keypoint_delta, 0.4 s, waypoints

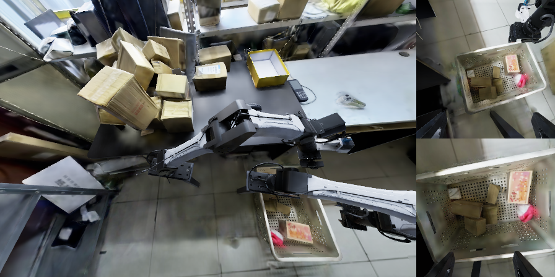R 634 768 -74, 16 99 3, -15 5 -99, 64. L 410 513 154, 61 75 -24, -26 -10 -96, 94. Camera 551, -6 89 45, 100 7 0

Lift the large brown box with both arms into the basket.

R500500500501500504499500496 L510504497510497501514486510
